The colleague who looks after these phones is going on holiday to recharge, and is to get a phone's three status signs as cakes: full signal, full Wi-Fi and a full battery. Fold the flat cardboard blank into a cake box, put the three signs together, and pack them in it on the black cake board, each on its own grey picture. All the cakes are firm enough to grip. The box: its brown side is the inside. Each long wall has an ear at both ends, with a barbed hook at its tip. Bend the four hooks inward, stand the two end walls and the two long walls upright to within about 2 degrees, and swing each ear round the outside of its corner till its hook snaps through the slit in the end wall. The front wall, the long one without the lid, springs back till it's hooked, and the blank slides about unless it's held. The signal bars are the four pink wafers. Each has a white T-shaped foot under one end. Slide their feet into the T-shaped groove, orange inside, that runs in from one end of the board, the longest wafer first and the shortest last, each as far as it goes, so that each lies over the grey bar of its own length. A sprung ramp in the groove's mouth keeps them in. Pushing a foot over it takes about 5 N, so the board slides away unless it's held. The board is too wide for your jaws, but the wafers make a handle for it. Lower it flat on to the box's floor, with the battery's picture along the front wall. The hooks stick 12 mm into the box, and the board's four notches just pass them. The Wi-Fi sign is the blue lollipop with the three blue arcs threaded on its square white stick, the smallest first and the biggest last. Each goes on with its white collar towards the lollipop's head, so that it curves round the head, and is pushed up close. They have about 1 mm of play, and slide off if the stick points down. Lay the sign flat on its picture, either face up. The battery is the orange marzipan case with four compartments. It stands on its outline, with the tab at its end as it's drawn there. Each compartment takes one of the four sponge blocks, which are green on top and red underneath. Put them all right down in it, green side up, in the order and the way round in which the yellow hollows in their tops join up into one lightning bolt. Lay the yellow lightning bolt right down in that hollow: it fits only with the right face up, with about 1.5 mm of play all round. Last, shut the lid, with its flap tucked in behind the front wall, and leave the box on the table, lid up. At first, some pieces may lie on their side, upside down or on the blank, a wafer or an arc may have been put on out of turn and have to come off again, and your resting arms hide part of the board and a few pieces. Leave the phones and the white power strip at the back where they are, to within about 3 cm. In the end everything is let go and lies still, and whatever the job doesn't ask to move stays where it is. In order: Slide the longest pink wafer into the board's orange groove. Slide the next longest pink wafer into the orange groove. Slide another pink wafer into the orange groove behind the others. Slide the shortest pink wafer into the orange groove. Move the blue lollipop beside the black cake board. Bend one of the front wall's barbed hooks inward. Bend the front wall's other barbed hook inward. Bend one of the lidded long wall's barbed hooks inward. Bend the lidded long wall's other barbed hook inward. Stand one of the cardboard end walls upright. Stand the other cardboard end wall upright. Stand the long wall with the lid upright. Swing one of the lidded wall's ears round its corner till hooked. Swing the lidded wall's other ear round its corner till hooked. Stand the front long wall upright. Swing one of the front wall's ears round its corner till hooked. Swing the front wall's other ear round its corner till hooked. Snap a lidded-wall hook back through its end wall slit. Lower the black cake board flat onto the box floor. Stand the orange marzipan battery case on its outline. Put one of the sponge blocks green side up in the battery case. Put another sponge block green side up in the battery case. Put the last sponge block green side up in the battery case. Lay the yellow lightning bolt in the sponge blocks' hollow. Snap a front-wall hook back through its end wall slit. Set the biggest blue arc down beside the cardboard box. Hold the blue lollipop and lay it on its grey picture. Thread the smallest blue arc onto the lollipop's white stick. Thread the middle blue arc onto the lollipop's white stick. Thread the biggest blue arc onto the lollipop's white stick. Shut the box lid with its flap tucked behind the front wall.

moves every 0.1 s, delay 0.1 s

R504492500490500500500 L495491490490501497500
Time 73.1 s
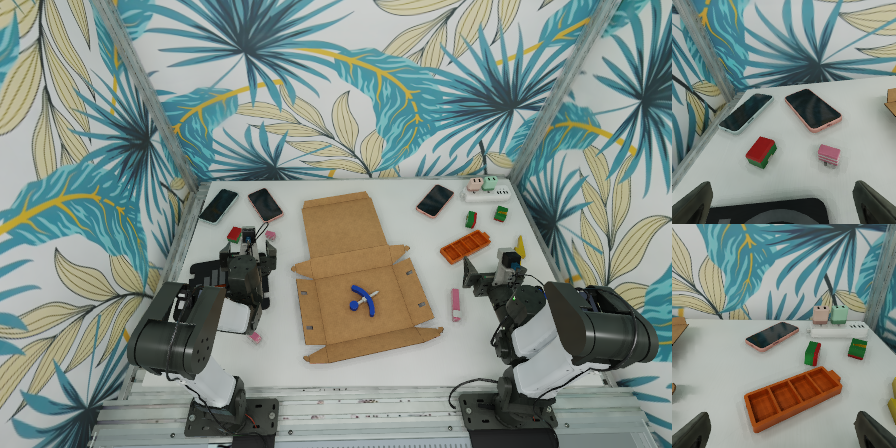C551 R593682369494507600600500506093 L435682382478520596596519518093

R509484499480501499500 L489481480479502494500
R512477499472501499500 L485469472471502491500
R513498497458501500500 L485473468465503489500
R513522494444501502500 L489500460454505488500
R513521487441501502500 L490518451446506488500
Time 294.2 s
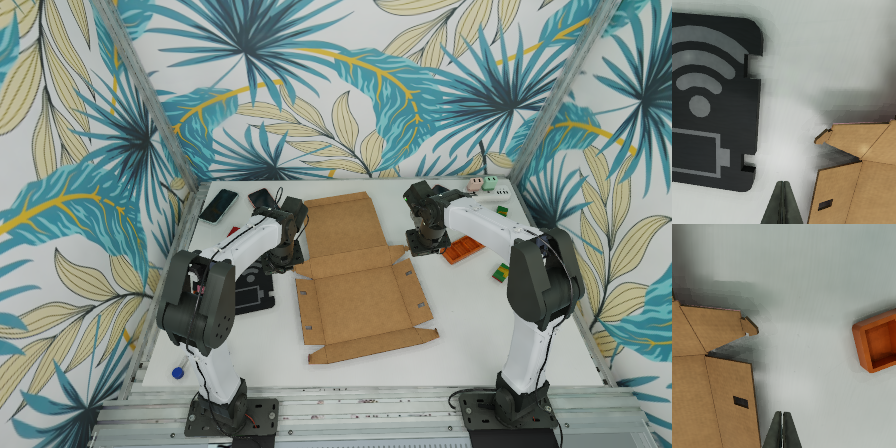C551 R556693382505597522599492514000 L458695368486597517594508533000

R502529533504507498500 L497516513503501503500
R504527517502506498500 L498510508502501503500
R504519511502504498500 L497509505501501503500
R504511509502504498500 L496509503501500503500
R505509507502503498500 L496510503500500503500
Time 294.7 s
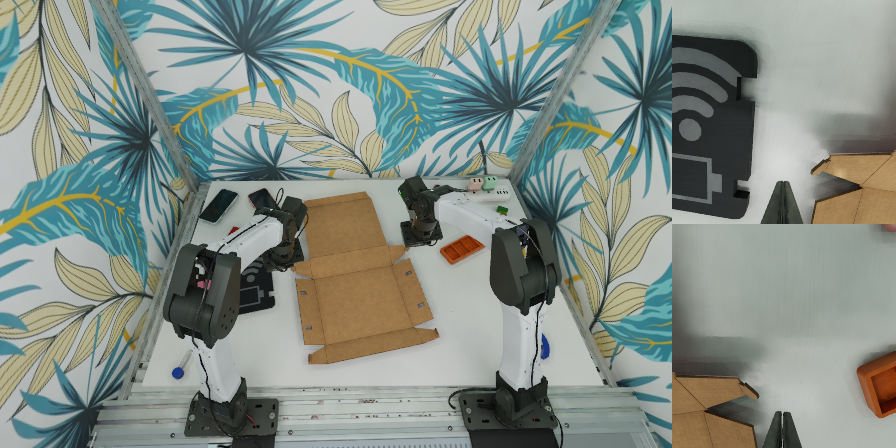C551 R555698391506597525599491510000 L458698372485597520594508533000

R505510506501503498500 L497510501
R505510506501503498500 L497508500
R505510504500503498500 L498504499
R504508502
R502504500
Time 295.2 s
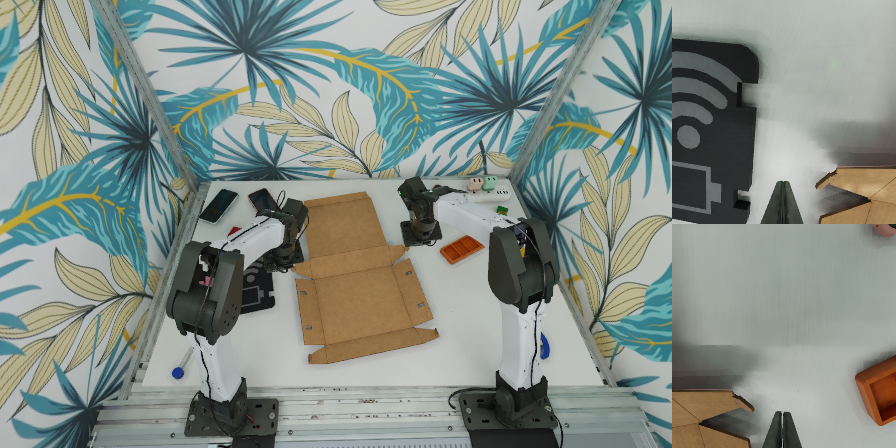C551 R556700393508596526599490507000 L457701373483597520594510532000

hold
hold
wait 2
R498512499 L502511500
R497523499 L504522500
R495529499 L506528501
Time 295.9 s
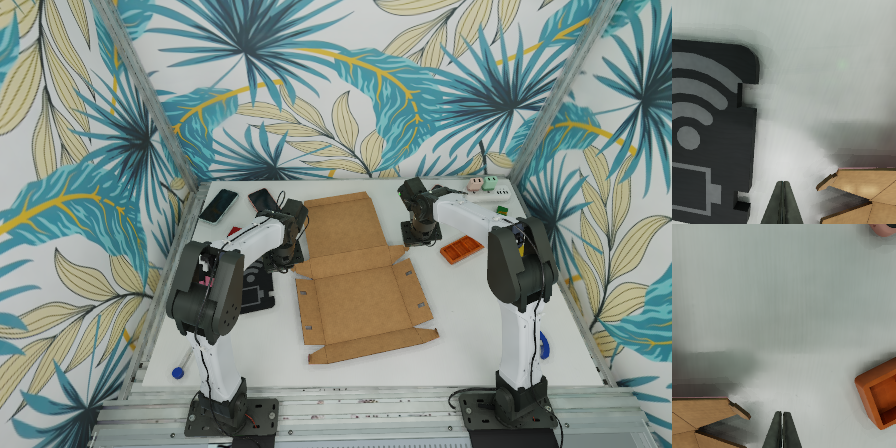C551 R556701393509596526599490506000 L456702373483597520594510532000

R493530500 L508528504
R490517500 L513514506
R486506499 L516503507503499500500
R483499497 L518497506503499500500
R483497495 L519494506503499499500
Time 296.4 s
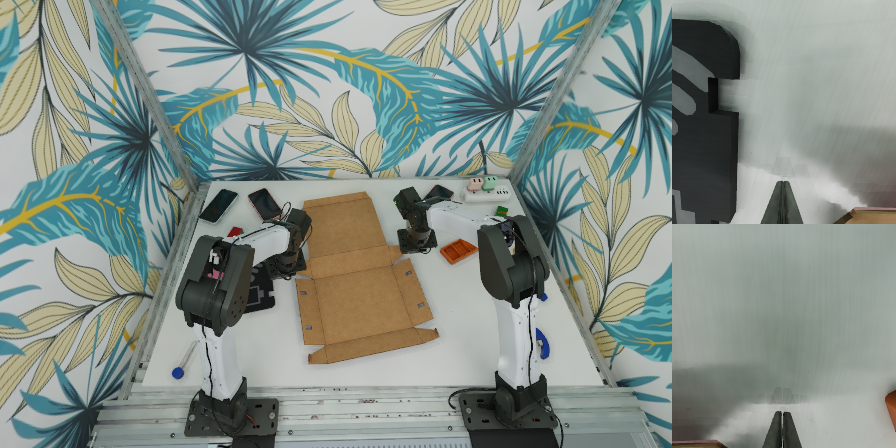C551 R555709393509596525599489505000 L458710372482597518594512532000

R483498496 L519494507503498499500
R482498496 L520495507
R485499497 L517497506
R489499498 L512498504
R494499498 L507497502
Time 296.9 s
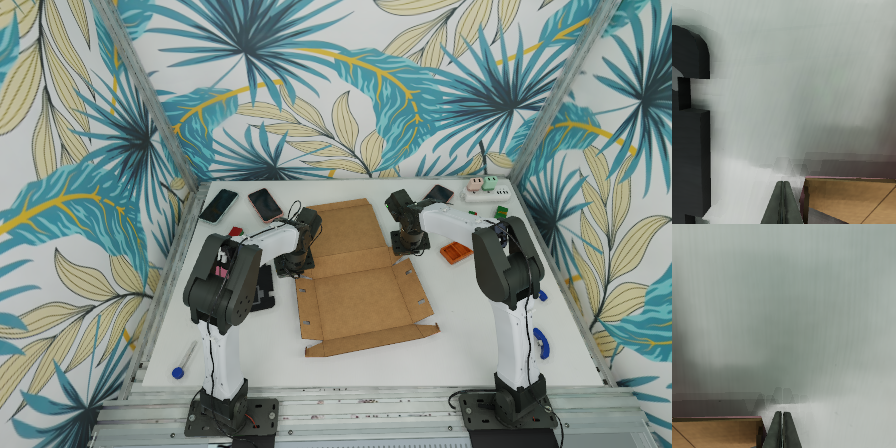C551 R550709392509596526599489505000 L463709374482596520594512532000

R495498499 L506497502
R503493499 L498492499
R512488499 L490488496
R511473500 L490473496
R507459500 L493459496
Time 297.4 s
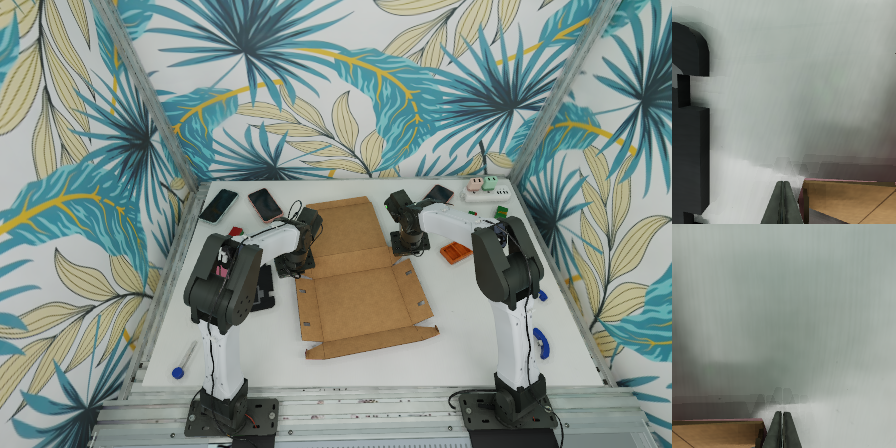C551 R551709391510596525599488505000 L463709373481596519594512533000

R502459500 L496461498
R499465501503497502500 L499469501
R500476498502497502500 L498483498
R500484497 L497490497
R499486498 L498491499
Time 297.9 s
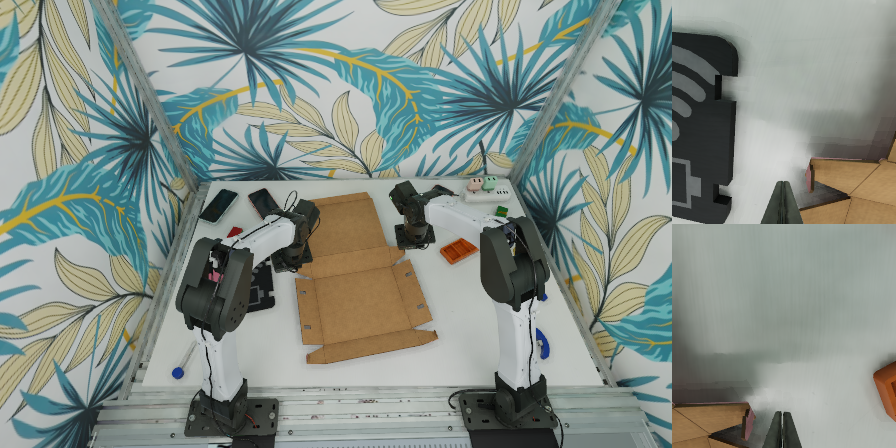C551 R553702392511596525599488504000 L462701373481596519593512534000

R499486499 L498490500
R499487499 L499491501
R499490500 L499492501
R499496500 L501495501
hold
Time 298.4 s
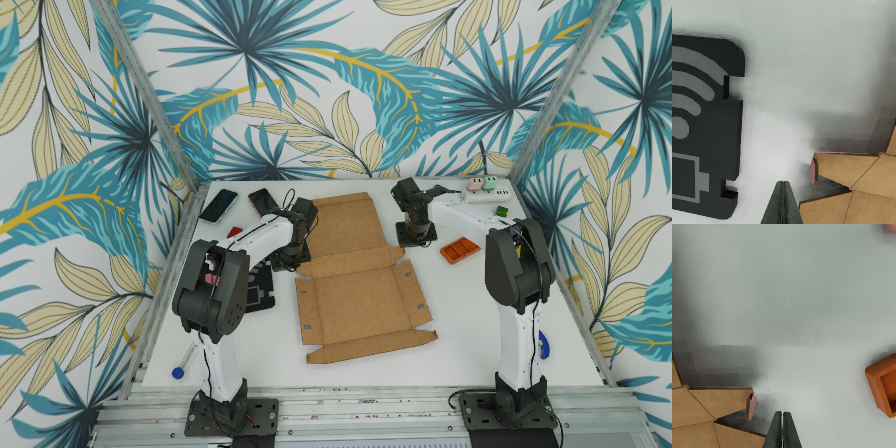C551 R552698392509596526599489506000 L461699373482596520594511533000

R499502499
R499502500
hold
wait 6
R500488499 L501492497499501498514
R500474498 L502482494499502495506
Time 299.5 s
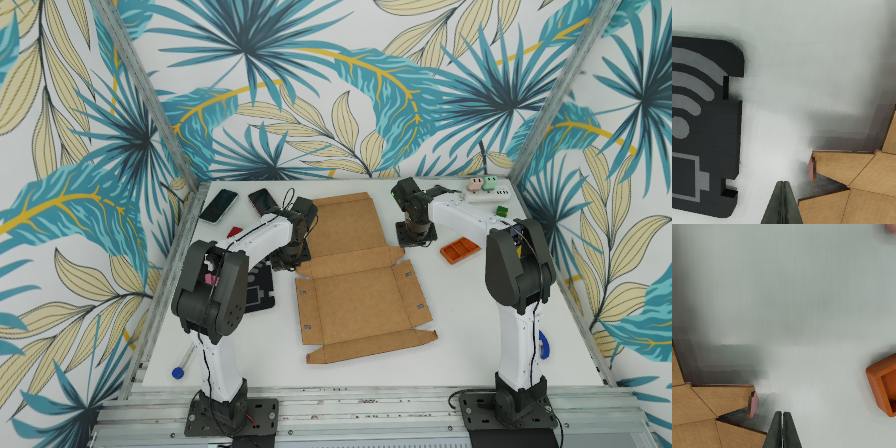C551 R552698391508596526599490507000 L461699373482596520594510533001

R501474492498499505514 L504483484499504488506
R503479485496498510507 L505486476500505481500
R503490472492496517507 L508493464499507473510
R504499464489494523500 L513500458498510466508
R502506455486492530512 L519502456498512460514
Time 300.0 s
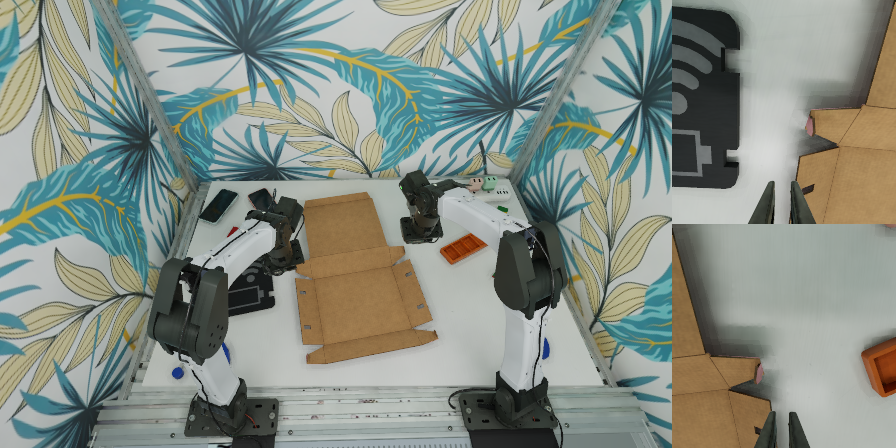C551 R553692387498598521600500508008 L461693364502598520595492530012

R497508451486489536510 L524501455499514456510
R493508445485487543516 L528500455501515453515
R490506440485486548511 L530500456502516451510
R487512451489487543510 L526513470503513464506
R485517463493489536505 L522525484504510476500
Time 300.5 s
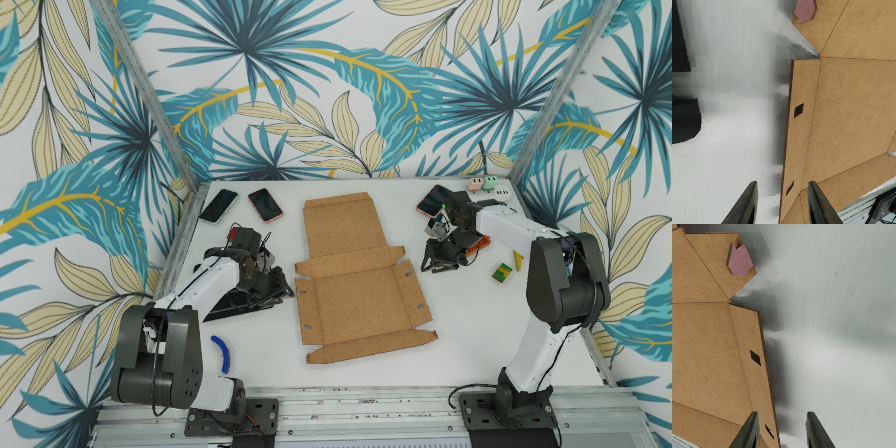C551 R559697368462593499592538508029 L464696347546588514585452523033

R483510481499491524500 L518519497505507487500
R484505492501493516500 L512511502504505492500
R489501497501495510500 L509503504504503494500
R492501496500497507500 L507502501503503495500
R494503495499498505500 L506503498501502496500
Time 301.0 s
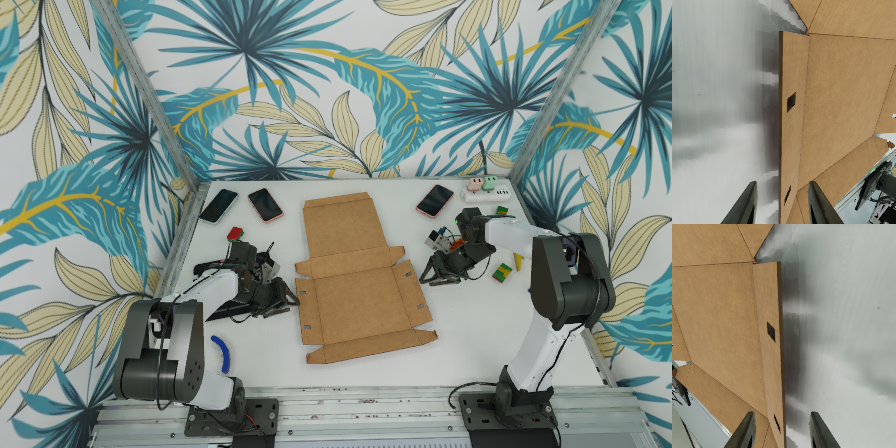C551 R557701361439579492578562513034 L468701344561578513576437517034

R495503495498498504500 L506504496500502497500
R496504495498499503500 L504504496499502498500
R498503495 L503503497
R499501496 L502502498
L501501498
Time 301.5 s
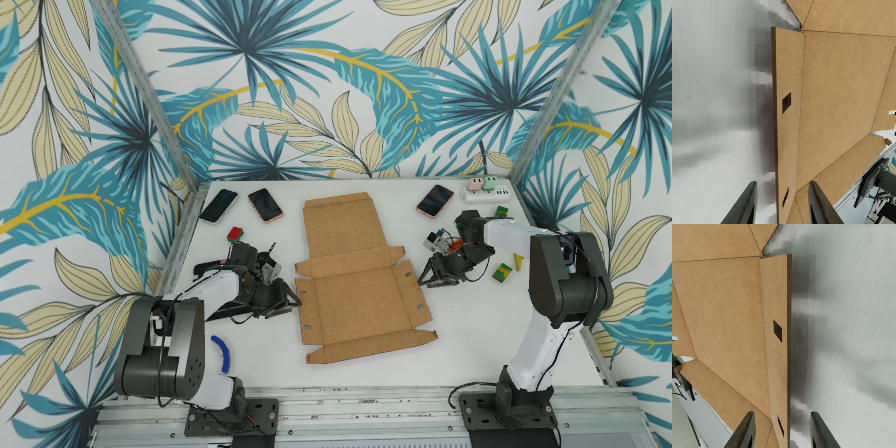C551 R556701360436576490575565513034 L469702343563576513575435515034

hold
hold
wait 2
R493506499 L507506501
R486512497 L513512502
R481515496500500498500 L518515503499499501500
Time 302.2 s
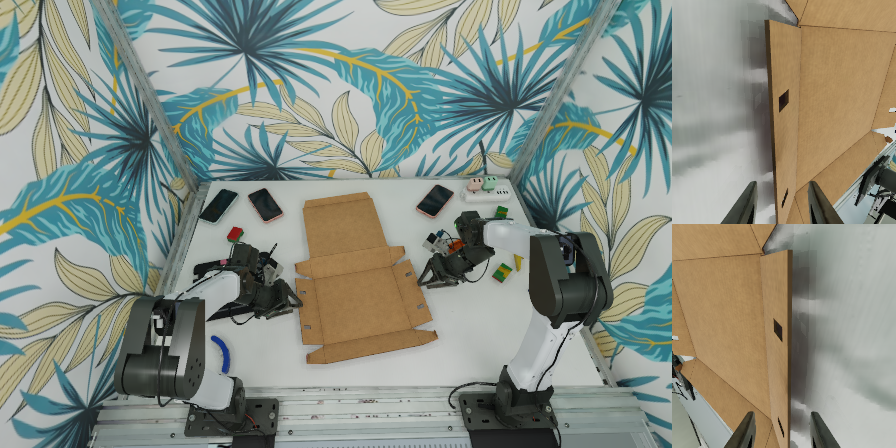C551 R555702359436576490575565513034 L471703343564576511575435513034

R479514498500501497500 L517515506499497503500
R482505502502502490494 L514504510499496511495
R486498504504503482494 L511496512499495518495
R489493505506504473490 L508491514498494527489
R488486507508504469493 L507488516498494531492
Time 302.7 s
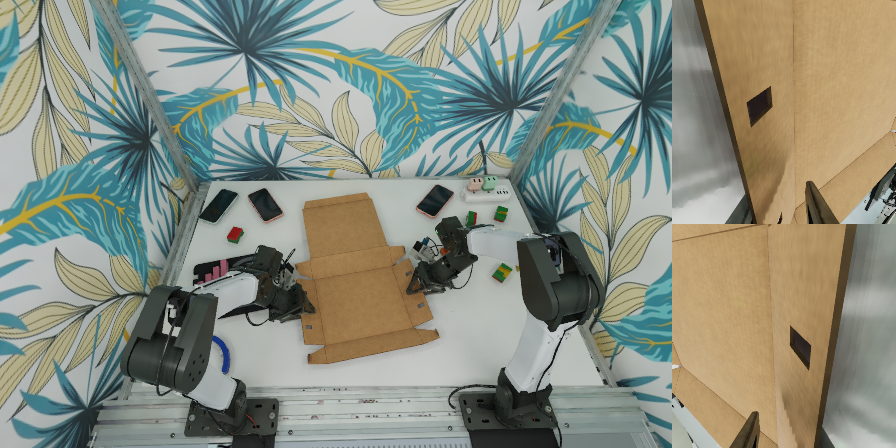C551 R548707356441580487579560514029 L478707341559580506579441513030

R488483509510504466489 L506490513497494535489
R490485507510504465492 L504494510496493537492
R493488506510505464490 L501496507496493538490
R495491506509505464494 L497497506496493539493
R497495506507505474500 L494496506498493527500
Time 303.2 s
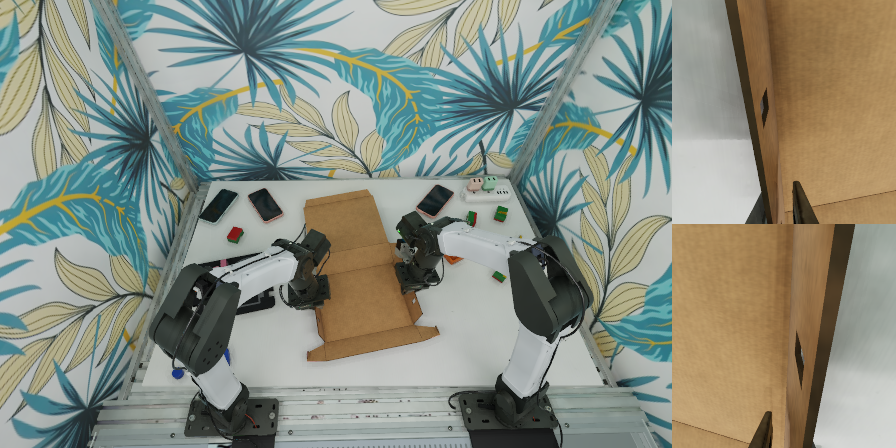C551 R543703355485599496597516520011 L484704344516599499598484514011

R499497506505505485500 L494495507501494516500
R501496505504504494491 L493495506503494507491
R500494508504503497491 L496495507504495504491
R498494509505502498500 L498495508504497503500
R498494509505500498500 L497495507504498503500
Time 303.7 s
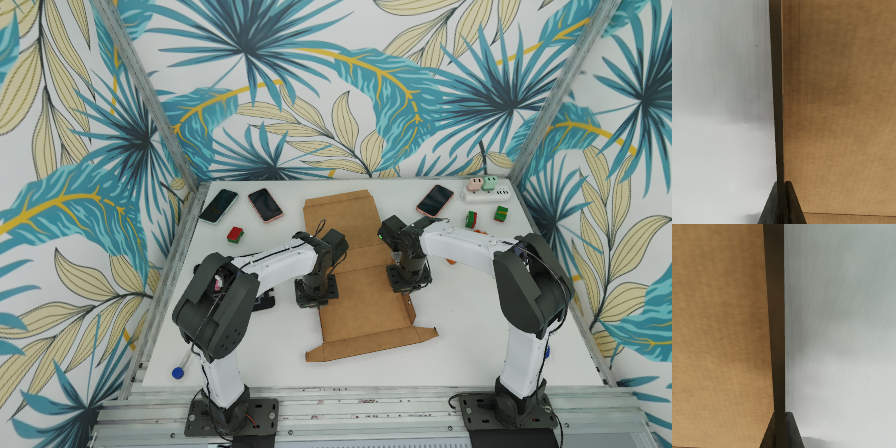C551 R542704355500600497599501517002 L484704344502600497598499518003

R499495508504500498500 L497495507503498503500
R499497505503500499499 L497497505502499503498
R500499503 L498498502
hold
hold
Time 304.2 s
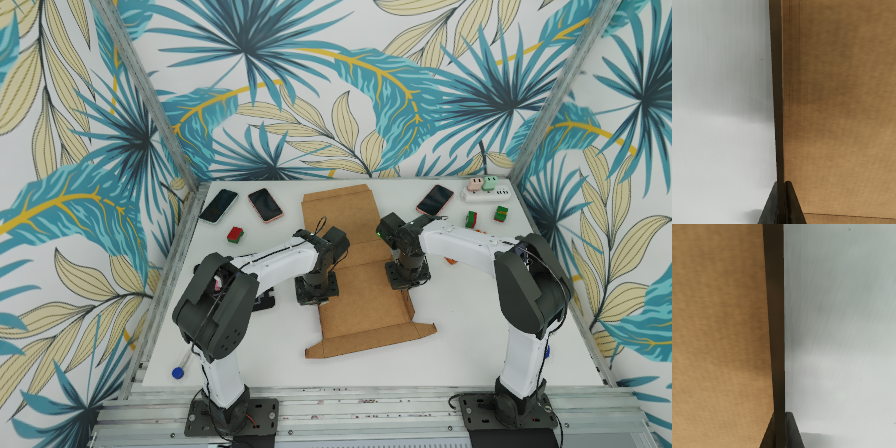C551 R541702357501600501599499517002 L484702346499600500598501518003

hold
hold
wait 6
R501501499500500499517 L499501500500499500516
R501501499500500499517 L499501499500499500516
R501501499500500500512 L499500499500500500513
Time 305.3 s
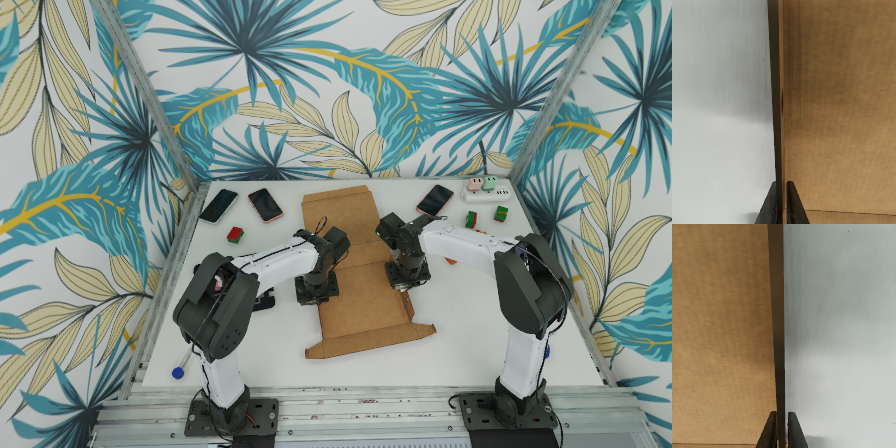C551 R541702357501600502599498517012 L483703346498600500598501519011

hold
hold
R501501498
R501501498
hold
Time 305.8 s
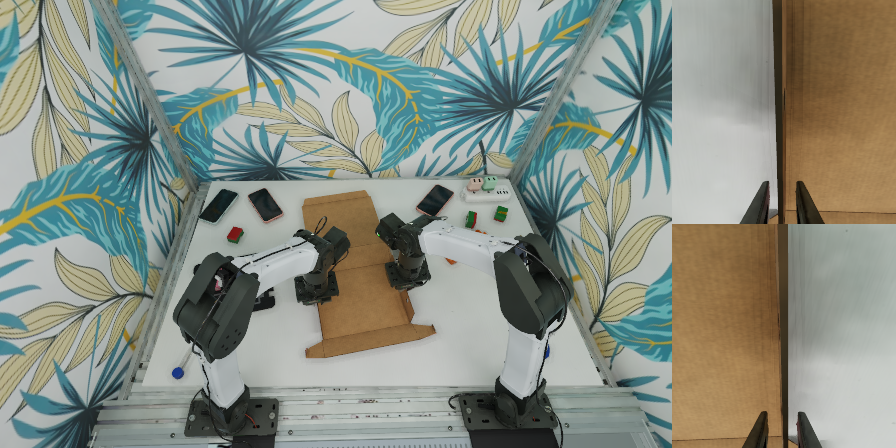C551 R542702357502600502599498517018 L483703346498600501598502519017

R500490499 L501491499
R499481500 L501483499
R499472501 L501474499
R498465502 L503467501
R498470502 L502473501
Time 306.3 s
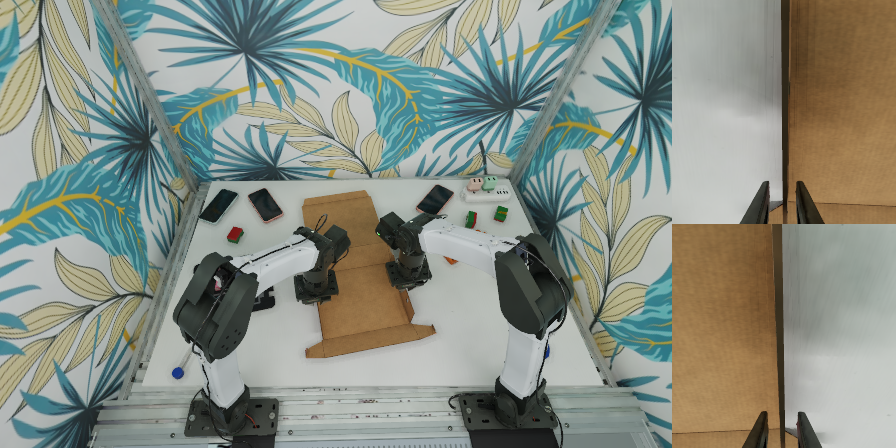C551 R542700356503600500598497517018 L483700345497600499598504519017

R499478500 L501480500
R499485499 L501487499
R499488500 L502490499
R498488502 L503490501501500497500
R497488502 L503491502502500497500
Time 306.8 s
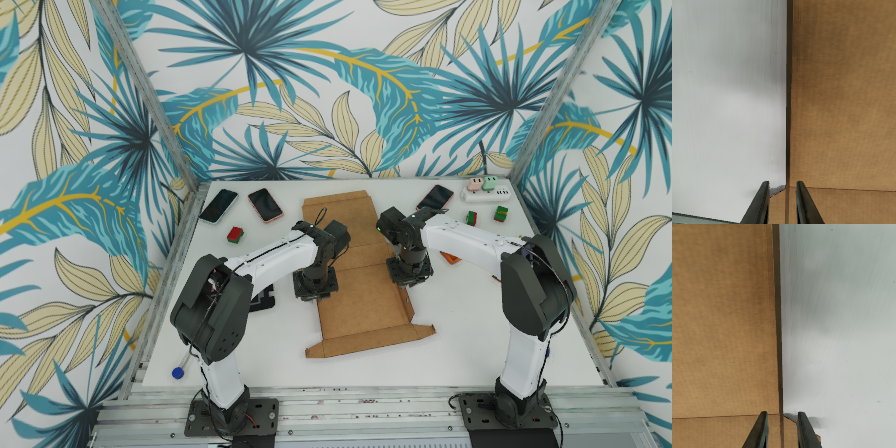C551 R542697356503600500598497517018 L482696345496600498598504519017

R497489503 L503493502502500497500
R498491502 L502497501
R499496501
hold
hold
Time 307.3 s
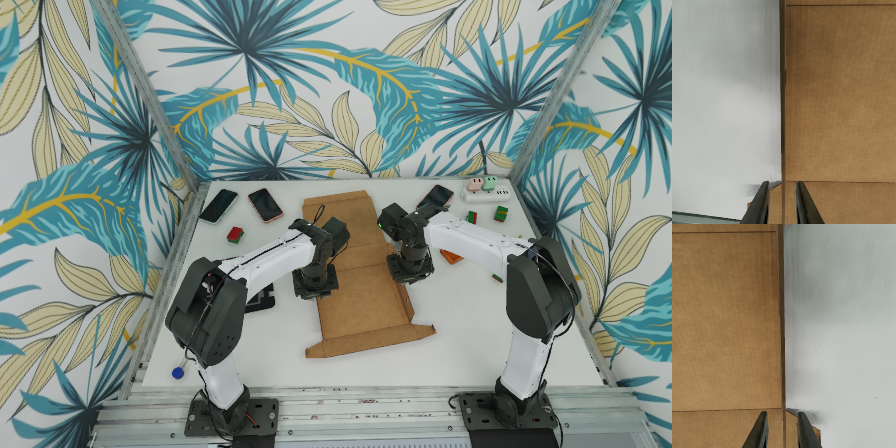C551 R542693357501600502599499517018 L483694345499600500598501519017

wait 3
R500486501 L504493502502502500500
R500472502 L506484503504503500500
R497473521500501510505 L520491511516509500500
R496484537499501520505 L532502516527514500500
R496499555499501530509 L541514522537519500494
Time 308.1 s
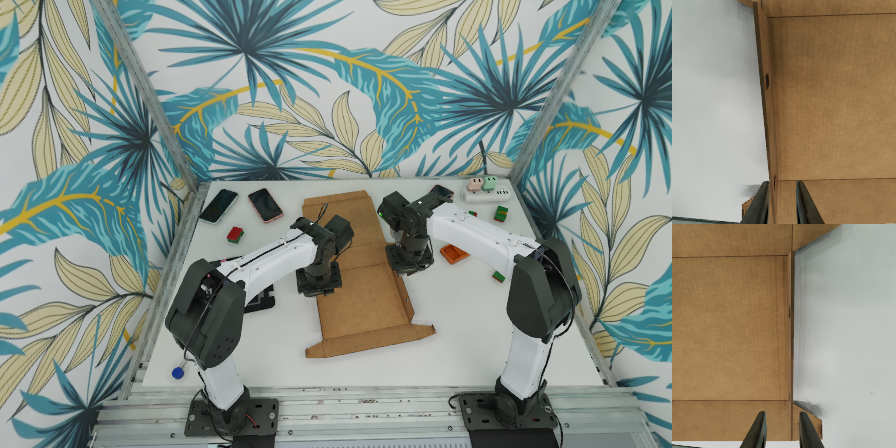C551 R540685361495600504599505516021 L487692347501600507599498514018

R491510567499500536506 L545520530543520499494
R480515573500497541509 L543520537543517498494
R473513575502495544506 L542516541543515496500
R471508572504495544508 L531519536532508495500
R472504568505495544506 L520528529521503497500
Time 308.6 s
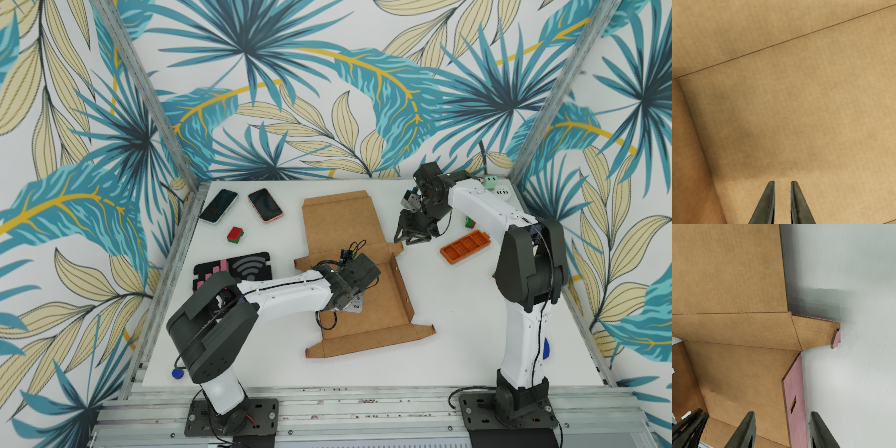C551 R541687385459591504591541507034 L500701349507591542599499487010

R474501561505496541507 L510522521513500498500
R476501556504496539500 L505512515509499499500
R479503546504497534505 L502502511507499499500
R482506539503497530500 L501501509505498500500
R487520523501497521500 L499504506504498501500
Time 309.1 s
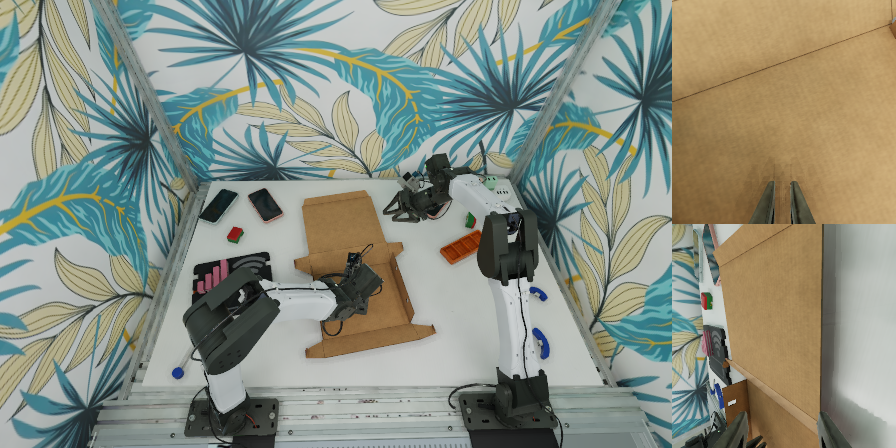C551 R535690412421560509561579510045 L506707355512583555598497482010

R490532514501497514500 L497504505503498502500
R493529505500498508500 L497505503
R495522502500498506500 L497506501
R496515500499499504500 L497504500
R497514500499499504500 L498503499
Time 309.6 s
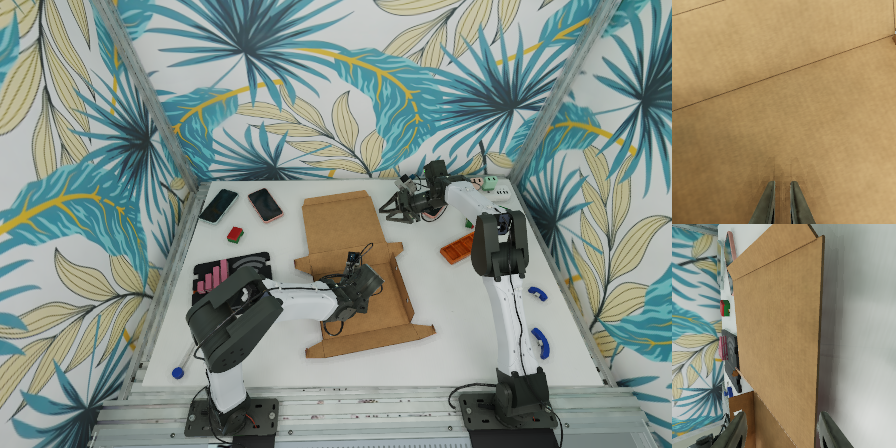C551 R533695417414550509551585512046 L505708357511581558599499484010

R497515499498499503500
R498516498498499503500
R498515497498499502500
R499512498
R499505500
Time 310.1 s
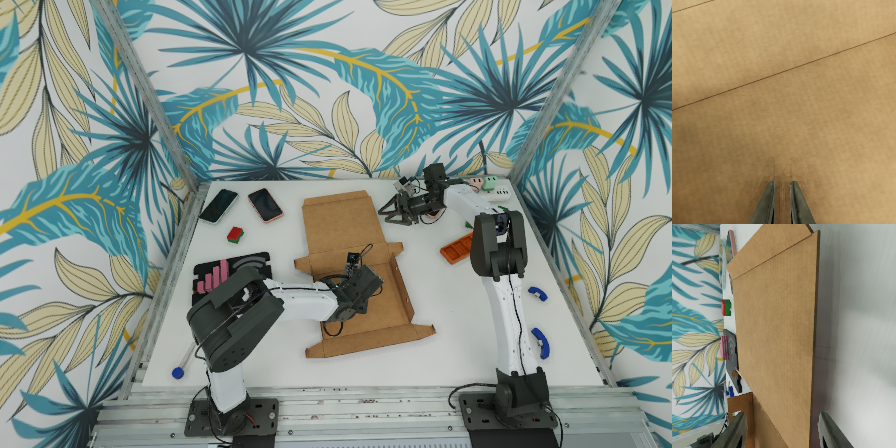C551 R532698417413548508549587511046 L505708357510581558599499484010

hold
R500497501
R500497501
R500497500
R500498500
R500498500
R500498500
R500498500
R500498500
R500498500
R500498501 L500504500
R500499501499500500500 L500507501
R500499502 L501510502
